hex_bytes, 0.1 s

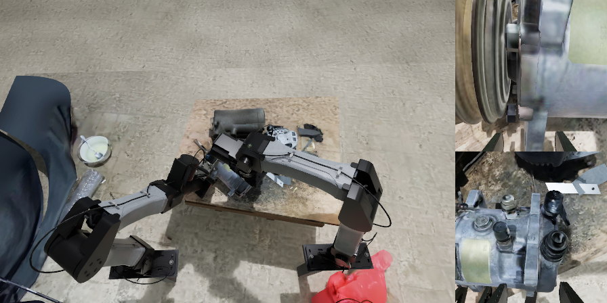R 66 738 369, 9 94 34, 76 16 -63, 45. L -63 826 390, 49 69 53, 74 0 -68, 43. Camera 901, 0 86 51, 100 0 0

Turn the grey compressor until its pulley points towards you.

7ED8008237E780A7E48558008008008008008008B1
